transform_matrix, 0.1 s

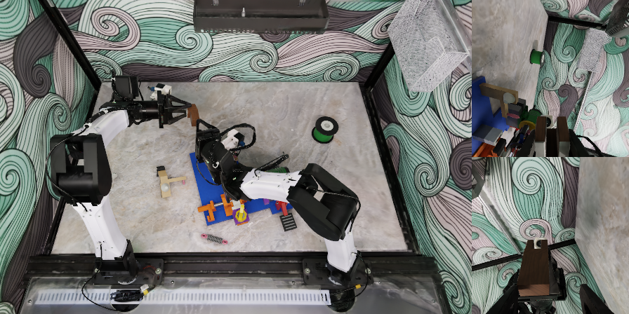R 386 105 188, 90 41 -15, -21 13 -97, 58. L 457 147 196, 19 -96 -20, 18 -17 97, 29. Camera -90 0 890, 48 -1 -88, 0 -100 1
right matrix: 0.380 -0.215 0.900 0.386 -0.902 0.128 0.411 0.105 -0.203 -0.968 -0.145 0.188; gripper: 0.058
left matrix: 0.963 0.184 0.195 0.457 0.226 -0.168 -0.959 0.147 -0.144 0.968 -0.204 0.196; gripper: 0.029

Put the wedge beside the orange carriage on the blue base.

right matrix: 0.387 -0.204 0.899 0.405 -0.897 0.142 0.419 0.110 -0.213 -0.969 -0.128 0.200
left matrix: 0.968 0.203 0.147 0.445 0.179 -0.150 -0.972 0.137 -0.176 0.968 -0.181 0.196; gripper: 0.000
